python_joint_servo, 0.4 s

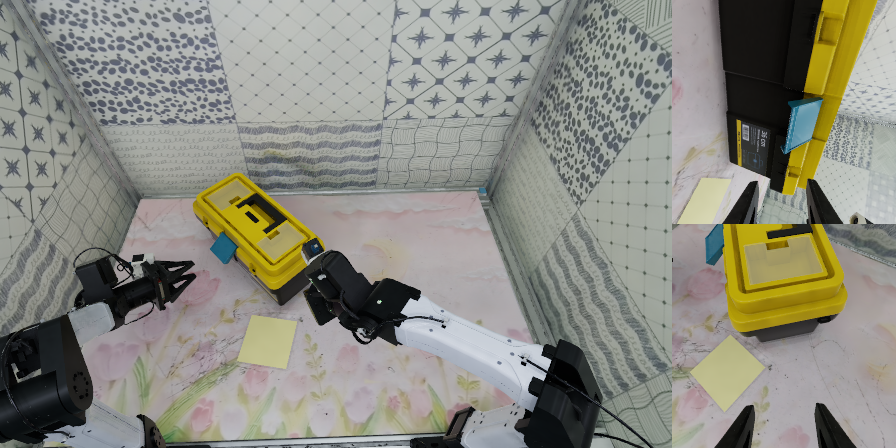R joints 51 80 66 -34 15 14, 277 -26 214, 60 35 -72, 52 -86 1, 43. L joints 21 91 41 9 64 -60, 375 289 143, 63 -72 -28, 30 -11 95, 35. Camera -103 -47 893, 63 -2 -78, -3 -100 0
right.servo_j([0.885, 1.399, 1.153, -0.586, 0.263, 0.249])
right.gripper.move(0.043)
left.servo_j([0.373, 1.590, 0.720, 0.162, 1.118, -1.040])
left.gripper.move(0.035)

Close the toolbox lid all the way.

right.gripper.move(0.044)
left.servo_j([0.377, 1.537, 0.732, 0.178, 1.125, -0.991])
